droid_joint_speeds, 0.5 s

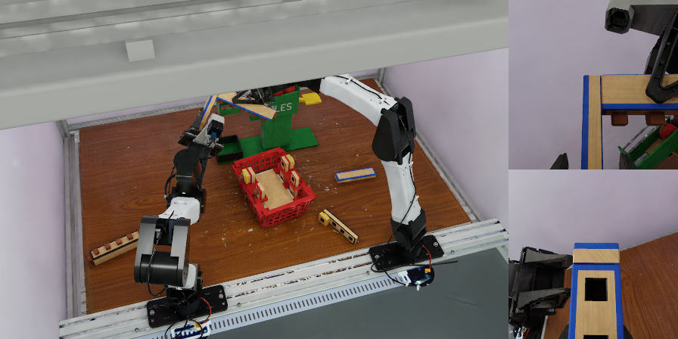R joints 33 114 117 -31 -57 -1, 368 81 349, -2 96 -27, 92 -8 -38, 31. L joints -20 64 26 58 7 26, 331 165 338, 83 -43 35, -25 -86 -45, 34. Camera -598 311 1164, 65 -19 -74, -27 -96 1

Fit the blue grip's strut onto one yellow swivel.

[0.00, 0.00, 0.00, 0.00, 0.00, 0.00, 1.00, 0.01, -0.13, -0.09, -0.04, 0.02, 0.00, 0.62]
